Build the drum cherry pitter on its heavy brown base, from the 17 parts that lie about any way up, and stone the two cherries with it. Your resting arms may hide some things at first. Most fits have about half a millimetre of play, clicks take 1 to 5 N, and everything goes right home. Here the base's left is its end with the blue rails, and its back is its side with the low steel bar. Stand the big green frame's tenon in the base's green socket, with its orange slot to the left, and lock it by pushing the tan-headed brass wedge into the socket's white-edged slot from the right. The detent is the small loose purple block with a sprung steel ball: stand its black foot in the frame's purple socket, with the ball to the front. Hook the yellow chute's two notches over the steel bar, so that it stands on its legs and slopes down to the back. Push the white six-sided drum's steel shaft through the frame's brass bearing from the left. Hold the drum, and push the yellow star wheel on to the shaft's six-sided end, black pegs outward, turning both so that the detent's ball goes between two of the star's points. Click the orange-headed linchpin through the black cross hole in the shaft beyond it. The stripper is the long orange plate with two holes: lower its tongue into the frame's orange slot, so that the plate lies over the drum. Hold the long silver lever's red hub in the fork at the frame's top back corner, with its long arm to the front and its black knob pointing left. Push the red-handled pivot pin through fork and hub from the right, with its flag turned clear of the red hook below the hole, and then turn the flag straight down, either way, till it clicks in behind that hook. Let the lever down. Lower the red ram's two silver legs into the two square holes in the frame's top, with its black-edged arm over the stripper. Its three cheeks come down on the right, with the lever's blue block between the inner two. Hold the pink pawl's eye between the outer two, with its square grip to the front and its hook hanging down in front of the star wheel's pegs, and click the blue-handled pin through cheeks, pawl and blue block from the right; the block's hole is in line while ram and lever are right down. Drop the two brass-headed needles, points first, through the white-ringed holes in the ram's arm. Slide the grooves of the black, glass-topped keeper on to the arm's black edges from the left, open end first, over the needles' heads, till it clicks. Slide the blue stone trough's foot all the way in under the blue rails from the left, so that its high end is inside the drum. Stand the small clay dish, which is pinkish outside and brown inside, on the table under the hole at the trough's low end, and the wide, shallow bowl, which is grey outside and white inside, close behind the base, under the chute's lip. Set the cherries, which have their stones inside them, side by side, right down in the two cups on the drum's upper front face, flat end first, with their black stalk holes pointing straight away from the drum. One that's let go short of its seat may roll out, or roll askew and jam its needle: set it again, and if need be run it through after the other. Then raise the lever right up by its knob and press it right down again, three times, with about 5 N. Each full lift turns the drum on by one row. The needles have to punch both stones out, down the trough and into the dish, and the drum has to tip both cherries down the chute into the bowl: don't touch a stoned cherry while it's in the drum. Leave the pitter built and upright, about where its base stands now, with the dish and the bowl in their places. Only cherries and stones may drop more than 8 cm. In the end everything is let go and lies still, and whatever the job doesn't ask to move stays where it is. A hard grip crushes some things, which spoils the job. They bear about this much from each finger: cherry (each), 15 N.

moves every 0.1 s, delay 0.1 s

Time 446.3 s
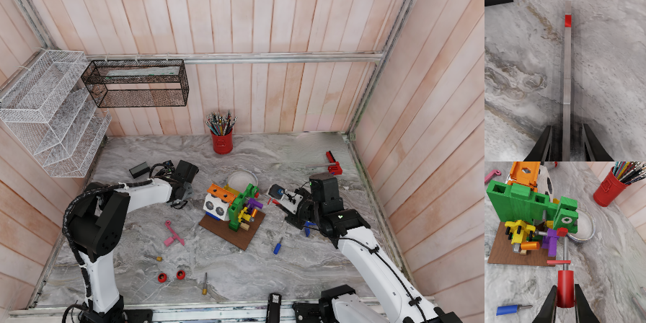C551 R530674351447565555545467583015 L436716385479583552590496542030

L501503498
L501503498
L501504498
L501504498
L501504498
L501503498
L501503498
L501503498
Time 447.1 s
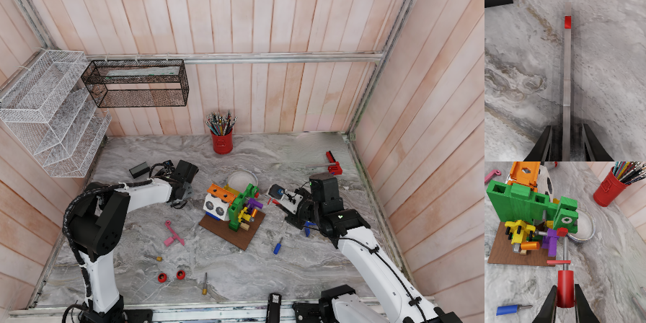C551 R530674351447565555545467583015 L436716385479583552591496542030

L501503498
L501503498
L501503498
L501503498
L501502498
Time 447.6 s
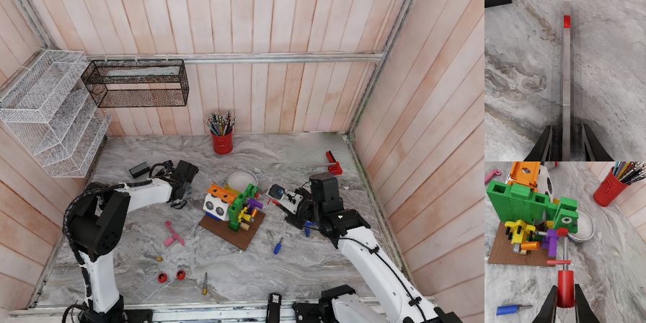C551 R530674351447565555545467583015 L436716385480583552591497541030

L500502498
L501501499
L500501499
hold
L501501499499500500470
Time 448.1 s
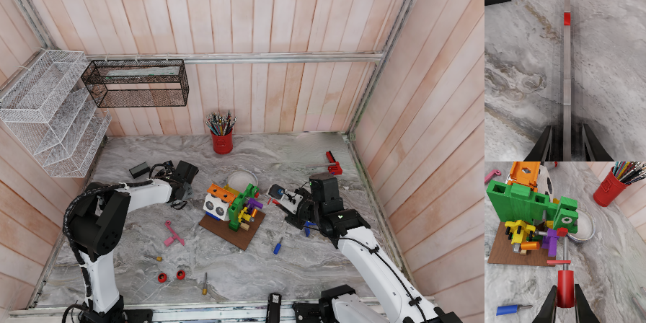C551 R530674351447565555545467583016 L436716384480583552591497541030

L501501499499500500470
L501500499499500500489
L501500499499500499493
L501500499499500499493
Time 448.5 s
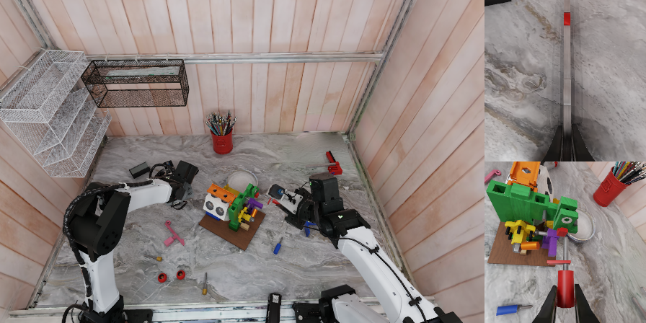C551 R530674351447565555545467583016 L436716385479583552591497541008

L501500499499500499493
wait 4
L499489496498500500493
L498478493497501501493
L500465484498504502493
L503453477499507502493
L509440467503511501493
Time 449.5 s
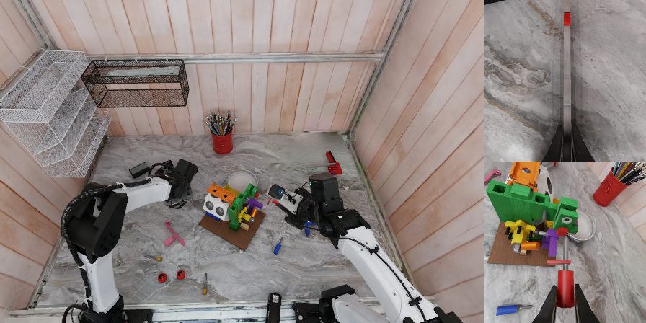C551 R530674351447565555545467583016 L435712381480585548592500540008

L514435459505514501493
L520436453506517500493
L522437454507517500493
L524439455508518500493
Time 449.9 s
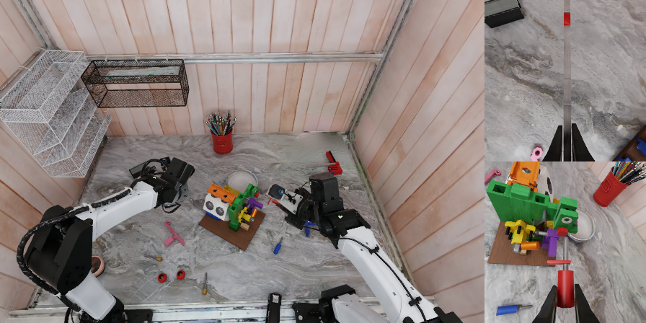C551 R530674351447565555545467583016 L441692369490583555597495525008

L525442455508518500493
L530444456509519500493
L533445457510520499493
L542448462512521497493
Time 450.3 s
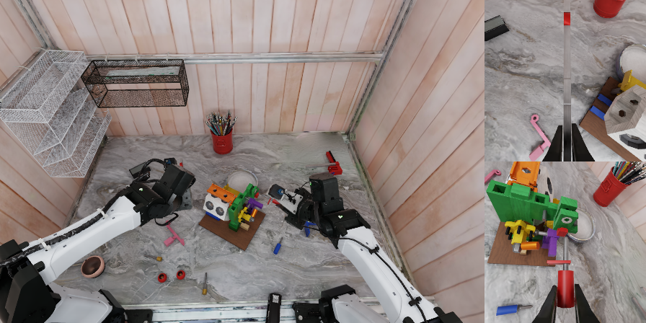C551 R530674351447565555545467583016 L452677354505579561600492503008

L549447467515522495493
L556453473516522494493
L559459477517522493493
L560466484516520491493
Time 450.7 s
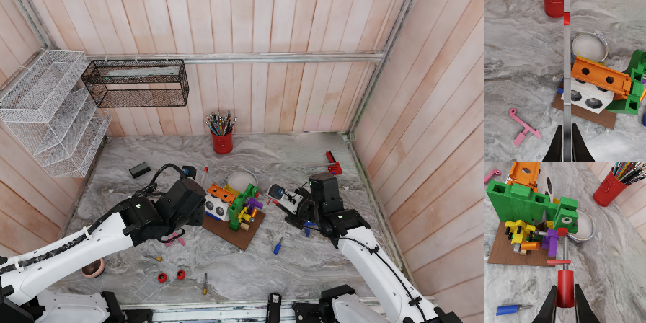C551 R530674351447565555545467583016 L470668342525574562596489475008

L561471490516519490493
L558480496514516490493
L556486498513515490493
L545493500511512490493
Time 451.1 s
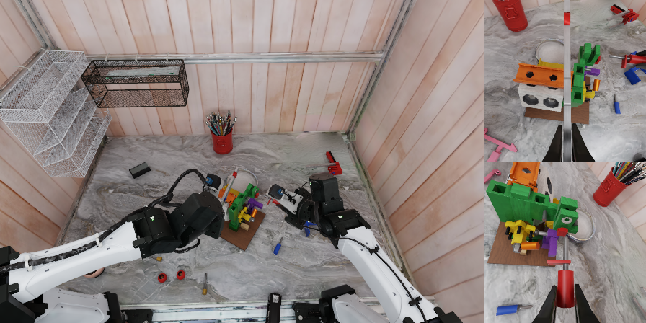C551 R530674351447565555545467583016 L486667339539568562589489456008

L535499500509509490493
L522506501507505492493
L514509501506502493493
L510507501505501494493
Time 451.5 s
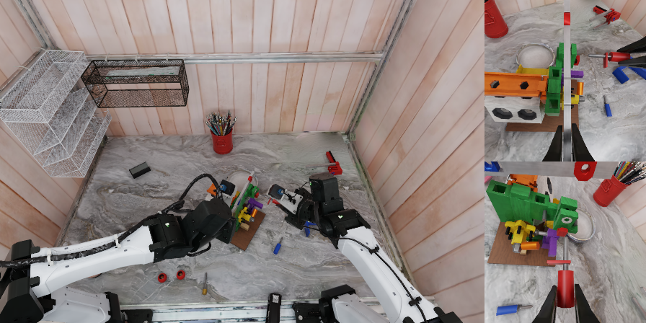C551 R530674351447565555545467583016 L492673338544566561586488450008

L508504500505501495493
L509496501505501495493
L509491501505501494493
L509488501505501494493
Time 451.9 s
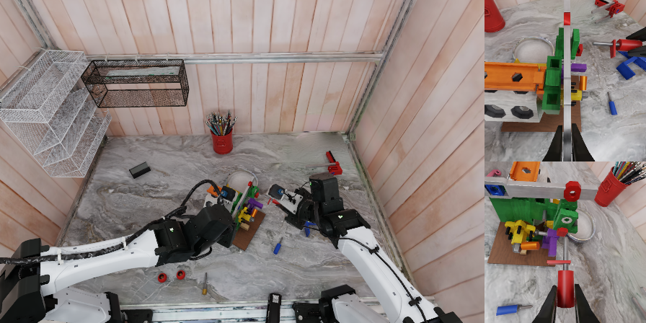C551 R530674351447565555545467583016 L492677338544566561586488450008

L508488501505501495493
L507489500504501495493
L507489500504500495493
L507489500504500495493
L507489500504500495493
L507489500504500495493
L507489501504500495493
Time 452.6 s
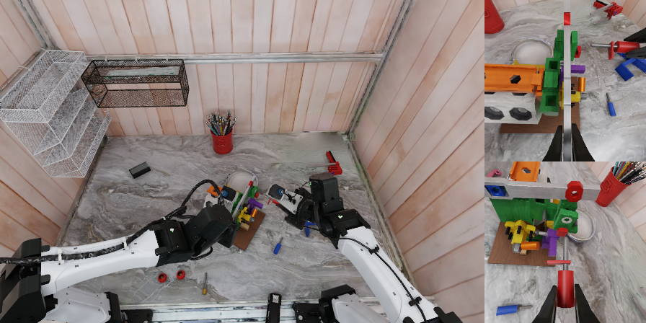C551 R530674351447565555545467583016 L492677338545565561585488449008

L505490501504500496493
L502492502503499497493
L500493502503499498493
L500494502503499498493
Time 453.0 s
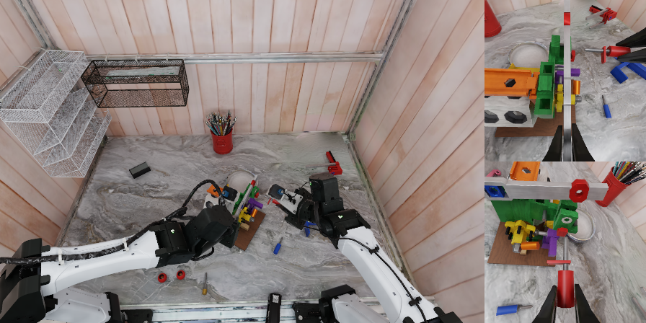C551 R530674351447565555545467583016 L494676338547563561585486449008

L500494502503499499493
L500494502
L500493502
L499493502
L499494503
L499494502
L499493503
L499494502
L499494502
L499494502
L499494503
L500498502
L500502502
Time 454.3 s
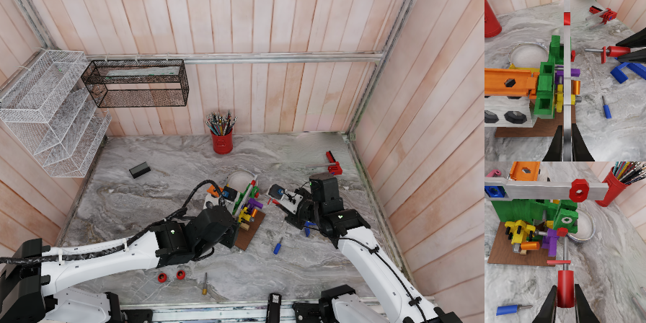C551 R530674351447565555545467583016 L494676338547563562585487449008

L500505501
L500504502
L501504502
L501504502
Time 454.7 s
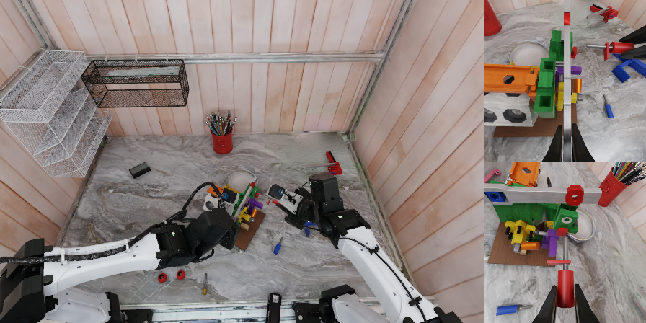C551 R530674351447565555545467583016 L494678338547562562585487449008

L501507502
L501506502
L501503502
L501500502
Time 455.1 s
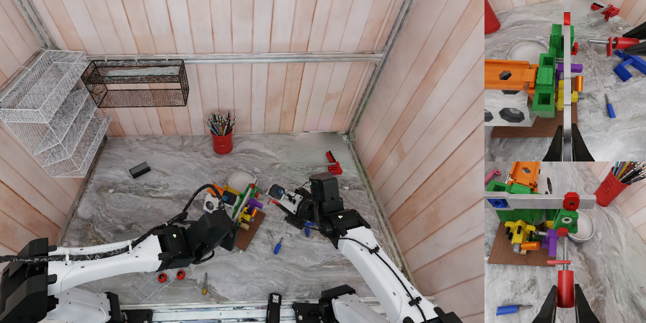C551 R530674351447565555545467583016 L494680338547562562585486449008

L501500502
L501499502
hold
hold
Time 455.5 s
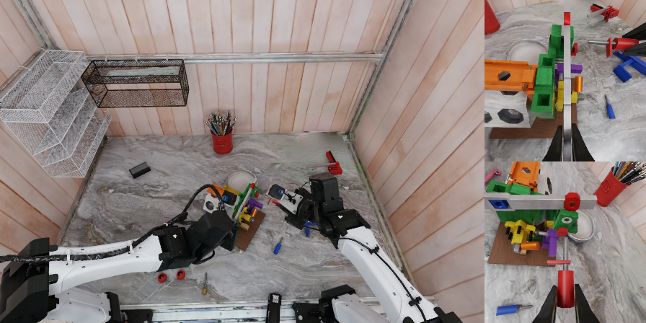C551 R530674351447565555545467583016 L494680338548562563585486449008

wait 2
L500501501501500499493
L500503501
L499506500500500500493
L498507499499501502493
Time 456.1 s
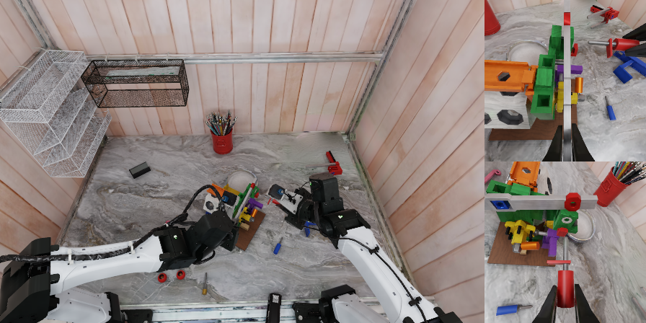C551 R530674351447565555545467583016 L494681338548561563585486449008

L496509498498501503493
L495512497497501504493
L494515496496501505493
L494516495496501505493
L494516495496501505493
L494516495496501505493
L494516495496501506493
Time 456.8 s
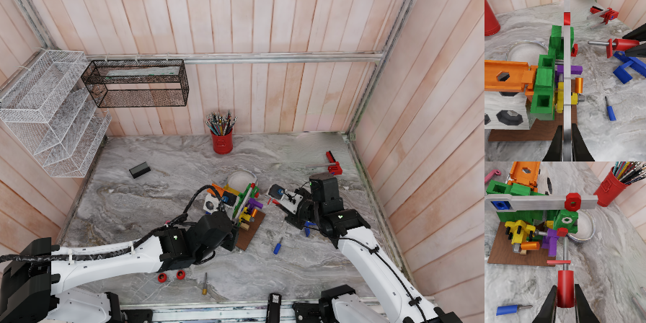C551 R530674351447565555545467583016 L494681338548560564585486449008

L494516495496501506493
L494515495496501506493
L494515495496501506493
L494515495496501505493
L494515495496501506493
L494515495496501506493
L494515495496501505493
L494515495496501505493
L494515495496501506493
L494515495496501506493
L494515495496501506493
L494515495496501505493
L494515495496501506493
L494515495496501505493
L494515495496501505493
L500500500500500500493
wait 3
L497504500499500502493
L494508500498499503493
L491512500497499505493
L488515500496499506493
L485515501496497507493
L483515502497496507493
L482515503497496507493
L481515504497495507493
L481515504497495507493
L482515503497496507493
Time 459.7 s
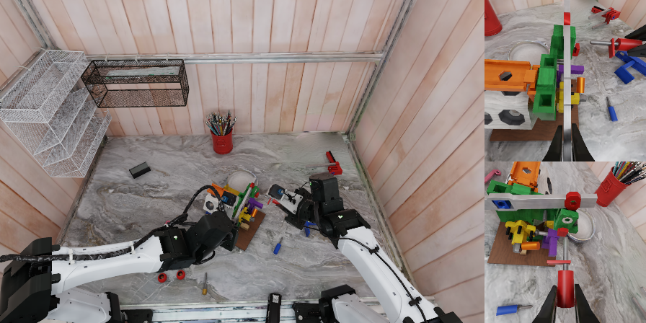C551 R530674351447565555545467583016 L492683338546562563586489449008

L487511502498497507493
L487515499499499511493
L489516498500500513493
L491515496500501514493
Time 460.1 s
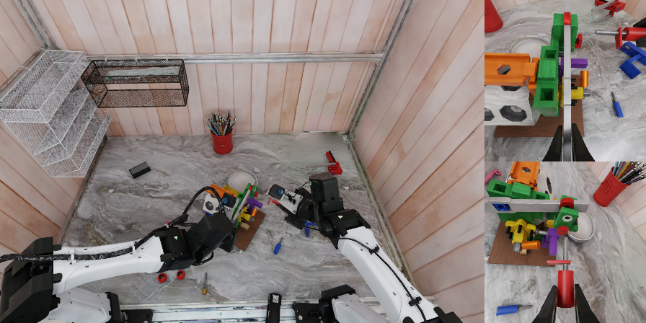C551 R530674351447565555545467583016 L492685338543564563585493448008

L493507499501500510493
L494502500501499506493
L496500501500500504493
L497498501500500502493
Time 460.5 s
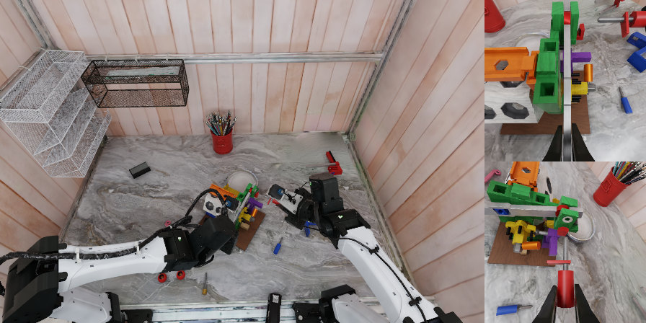C551 R530674351447565555545467583016 L491685338541565564586497448008

L499496502501500501493
L500494502
L501492503502500500493
L502490503502500499493
L503488503503499498493
L505486504503499497493
L504486504503499497493
L504486504503500497493
L504487504503500497493
L504487504503499497493
L504487504503499497493
L504486504503499497493
L504486504503499497493
L504486504503499497493
L504487504503499497493
L504486504503499497493
L504487504503500497493
L504487504503499497493
L504487504503499497493
L504487504503499497493
L504487504503499497493
L504487504503499497493
L504487504503499497493
L504487504503499497493
L504488505503499497493
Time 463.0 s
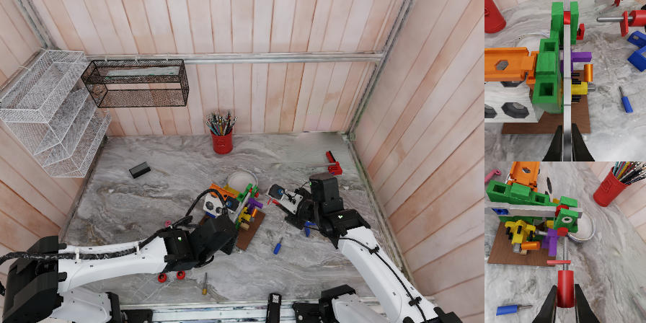C551 R530674351447565555545467583016 L491685338540565564585498448008

L504488505503499496493
L504488505503499496493
L504489505502499496493
L505489505502499496493
L505489505502499496493
L504489505503499496493
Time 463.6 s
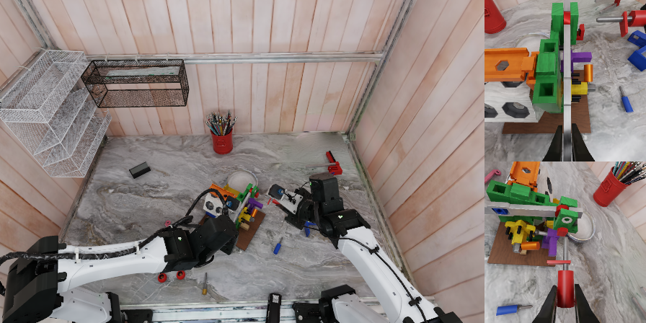C551 R530674351447565555545467583016 L491685338540565564585499448008

L504489505503499496493
L504489505503499496493
R496499502 L505491505502499496493
R492499504 L505493505502499496493
R492499506 L505493505502499496493
R491498508 L505495504502499496493
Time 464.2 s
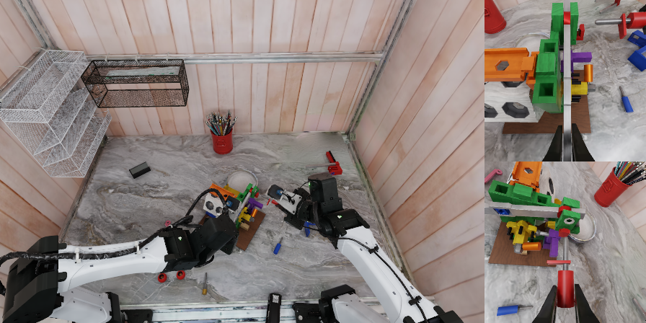C551 R528675350446565553543467584016 L491685338540565564585499448008

R492495510 L504496504502499496493
R491492510501502501490 L504498504502499496493
R494491510 L504500504502499496493
R496491508 L504502504501499496493
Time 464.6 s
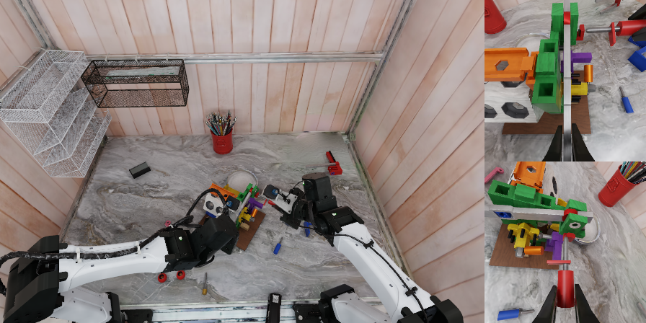C551 R526676352447567552543468584016 L492685338540565565586499449008

R497492507 L504502503501500496493
R497491507 L503501503501500496493
R497491507 L503501503501500497493
R497491506 L502503501
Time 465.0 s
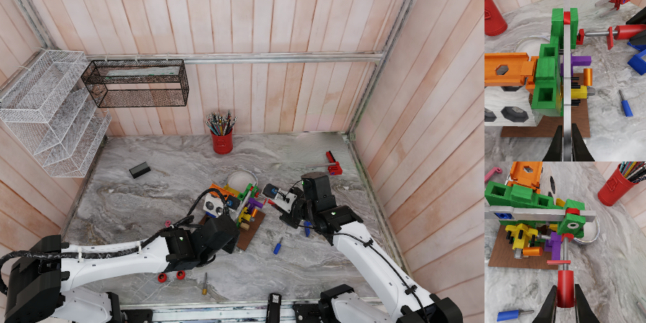C551 R527676352447567553544468584016 L492684339541563566586498449008

R497491506 L501505500
R497491506 L500506500
R497491506 L500505499
R497491506 L500506499
R497491506 L500506499
R497492505 L500506499
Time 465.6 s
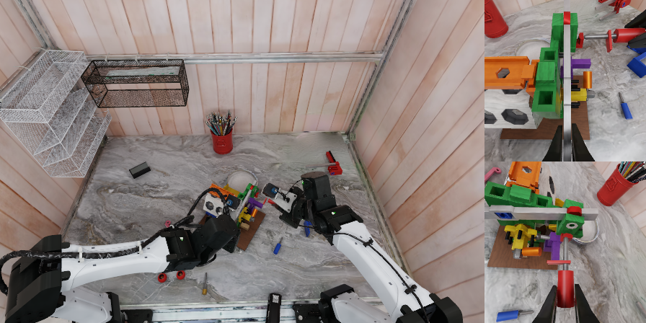C551 R526675352447566553544468584016 L493684339541563567586498449008

R497494504 L500506499
L500506499
L499507499
R501502499 L499507499
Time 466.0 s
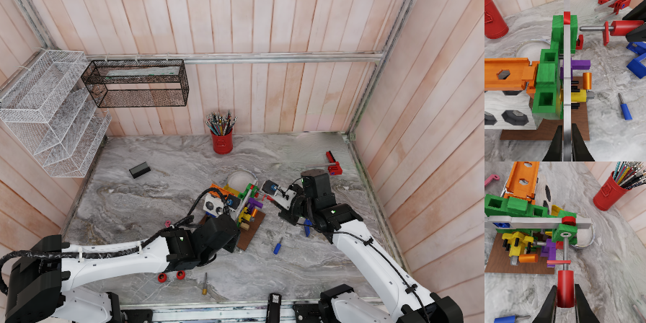C551 R526673353447565555545467583016 L493684339541562567586498449007

R501502499 L499507498
R501502499 L499507498
R501502499 L499507499
R501502499 L499507499
R500502499 L499507498
R500502499 L499507498
L499507499
L499507498
R501502500 L499507498
L499507499
L499507499
L499507498
L499507498
L499507499
L499507499
L499507498
L499507498
L499507498
L499507499
L499507498
L499506498
L500505499
L500505499
L500505499
L499505499
L500505499
L500505498
L500505498
L500505498
L500504498
L500504498
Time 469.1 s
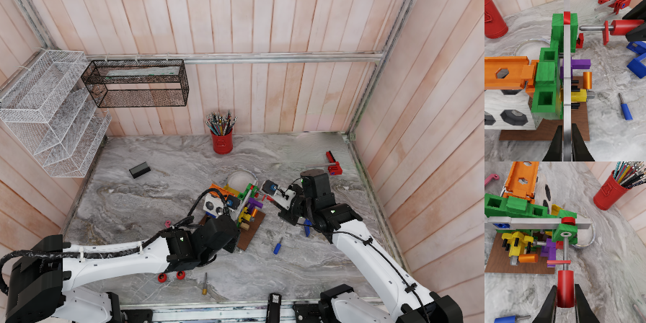C551 R525673353447565554545467583016 L493684339541562567586498449007

L499504498
L499504498
L500504498
L499505498
L499504498
L499505499
L500504498
L500504498
L500504498
L499504499
R500500500499499501490 L500505499
R500500500499498501490 L500505498498500500493
L501505497
L500504498
R499498501 L500504499
R498498501 L500503499
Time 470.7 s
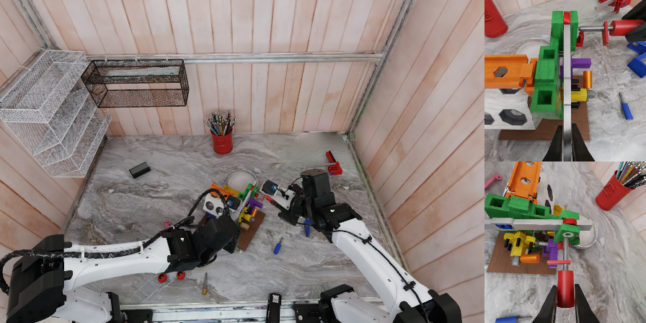C551 R525674353445565553544468584016 L493685339541562567586498449007

R498498502 L500503499
R497497503 L500503499
R497496503 L500503499
R498495503 L500503499
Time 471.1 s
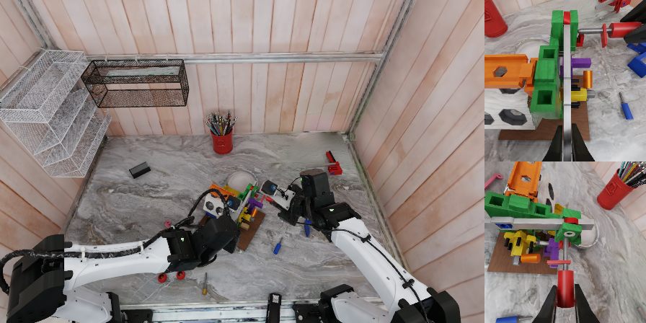C551 R525675353446566552544469585016 L493685339541562567586498449007

R499494503 L499503499
R499494503 L499503499
R499494503 L500502498
R499494503 L500503498
R499494503 L500503498
R499494503 L500503499
R499494503 L499503499
R499494503 L500502499
R499494503 L500502498
R499495503 L500502498
R499497502 L500502499
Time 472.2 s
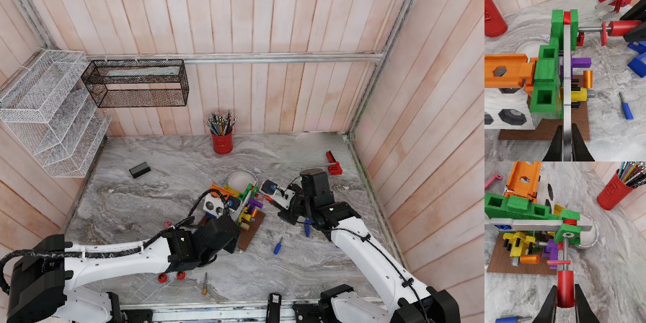C551 R525674354445565552544469584016 L493685339541563567586497449007

R500498501 L500502499
R500498501 L500502499
R500498501 L500502499
R500498501 L500502499
R500498501 L500502498
R500498501 L500502498
R500498501 L500502499
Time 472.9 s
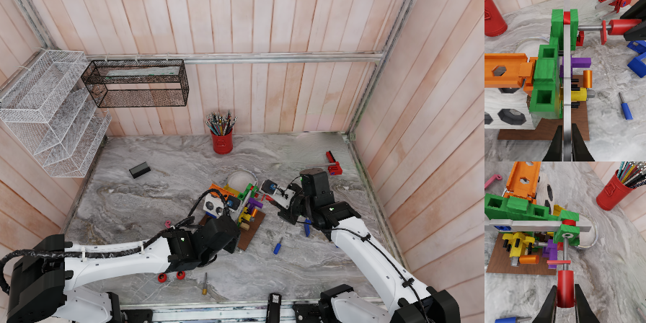C551 R525674354445565552544469584016 L493685339541563566586497450007

R500498501 L499502499
R500498501 L499502499
L500502498
L500502498
L500502499
hold
L499502499
R499498500 L500502498
R500496499 L500502498
R500497499 L499502499
R500498498 L499502499
R500500498 L499502499
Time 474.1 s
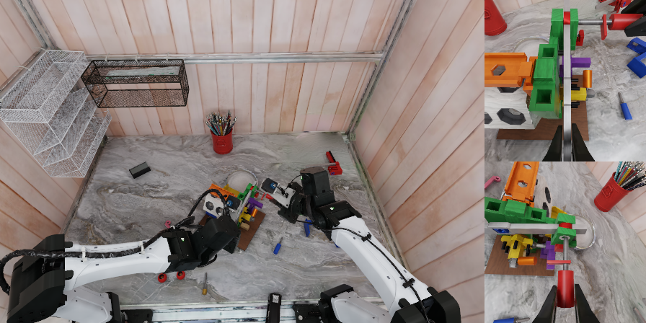C551 R525673354446565553544468584016 L493685339541563566586496450007

R500500498 L499502499
R499501499 L499502499
R497502499 L499502499
R498502499 L499502499
R499502500 L499502499
R500502500 L499502499
R499502500 L500501499
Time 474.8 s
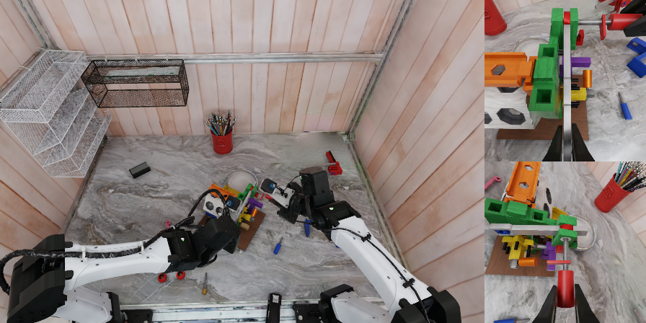C551 R524673354445565553544468584016 L493685339541563566586496450007

R499502500
R500502500
R500502500
R499502500
R499502500
R500502500
R500502500
R500502500
R499502500
R499502500
R500502500
R500502500
R499502500
R499502500
R500502500
R500502500
R499502500
R499502500
R500502500
R500502500
R499502500
R497501501
R494500502499499501490
R494500503
R493499503
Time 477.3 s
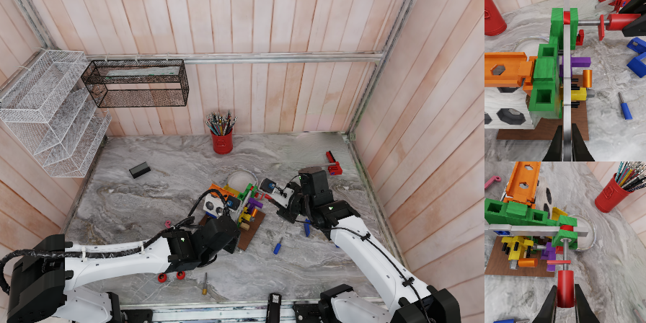C551 R524673355445565553543467584016 L493685339541563566586497450007

R492499504
R492499504500500502490
R491499504
R491498504
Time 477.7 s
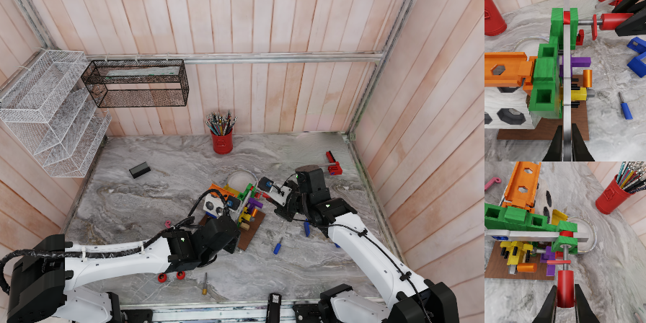C551 R522673356445565553543468584016 L493685339541563566586497450007

R490498504
R490498505
R489498505
R490498505
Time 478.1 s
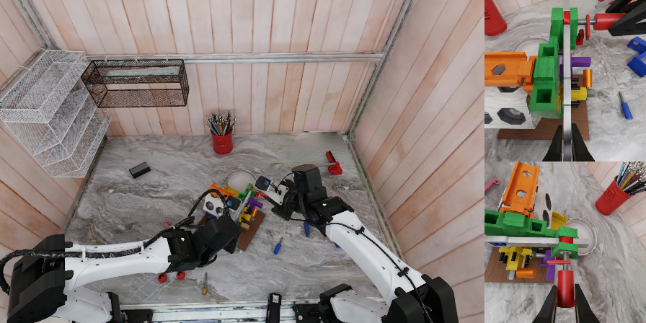C551 R520673357445565553543468584016 L493685339541563566586497450007

R491497504501499503490
R492495503502499503490
R492493503502498504490
R491492503503498504490
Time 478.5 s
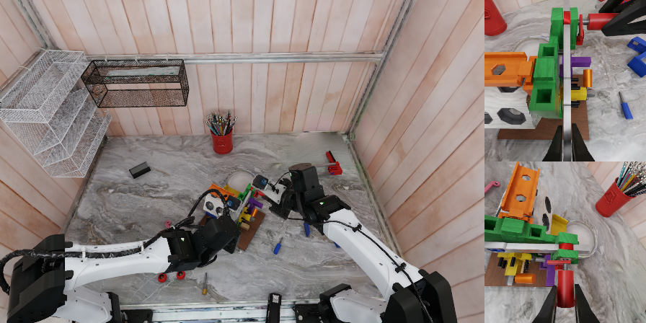C551 R519673357445565553543468584016 L493685339541563566586497450007

R490490503503497505490
R489488504504497505490
R488486504505497506490
R487485504505496506490
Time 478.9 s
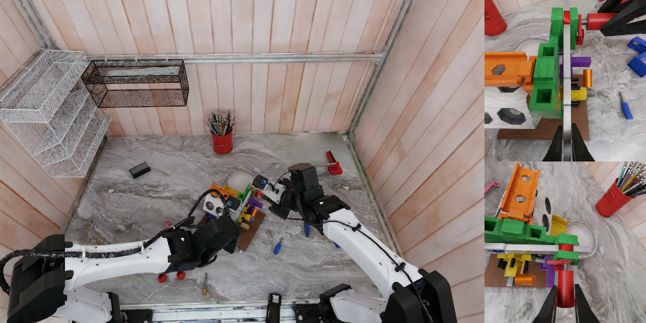C551 R519673358445565553543468584016 L493685339541563566586497450007

R486483504506496507490
R485481505506495507490
R486481505506495507490
R486481505506495507490
R486481504506495507490
R486481504506496507490
R486481504506496507490
R486482504506496507490
R486481504506496507490
R486482504506495507490
R486482504506495507490
R486481504506495507490
R486481504506496507490
R486481504506495507490
R486481504506496507490
R486482504506496507490
R486482504506495507490
R486482504506495507490
R486482504506495507490
R486482504506496507490
R486481504506496507490
R487482504506496507490
R500500500500500500490
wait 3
L499495502501498499514
L497489505503496497514
L491485498502496498512
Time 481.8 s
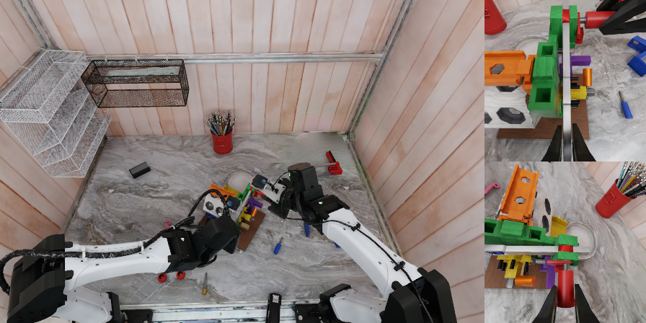C551 R518673358445564553543468584016 L492686338540564565586497449020

L487479492503495498500
L480474483502496500500
L477471476502497501500
L463481480500499507500
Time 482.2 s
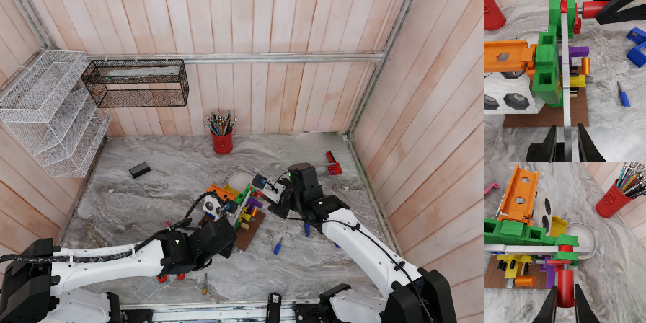C551 R518673358445564553543468584016 L489683332540567563585499447020

L450492486499501514500
L438505493496503518518
L431515496492506522518
R500495505510500497490 L430519499490508520510
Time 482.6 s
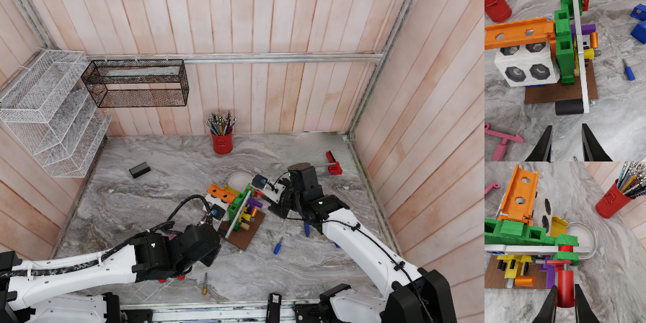C551 R518673358445564553543468584016 L473682328532576557582508443037

R500490509519501494490 L435519498489510518500
R501489510527502489490 L442519497488511514500
R503488510533502486490 L448518497488512511500
R503486509536502485490 L455518499489512507500
